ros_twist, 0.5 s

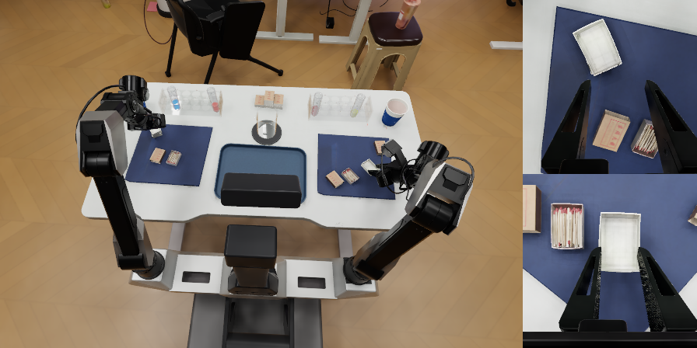R 298 -385 62, 54 40 -74, 59 -81 -1, 31. L 435 358 80, 44 2 -90, 12 -99 3, 47. Camera -177 -21 909, 47 1 -88, 2 -100 1

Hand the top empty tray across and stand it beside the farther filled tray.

right_twist: {linear: {x: 0.000, y: 0.001, z: 0.000}, angular: {x: 0.01, y: 0.01, z: 0.00}}
right_gripper: {position: 0.030}
left_twist: {linear: {x: 0.011, y: 0.025, z: -0.001}, angular: {x: 0.05, y: 0.06, z: 0.14}}
left_gripper: {position: 0.048}
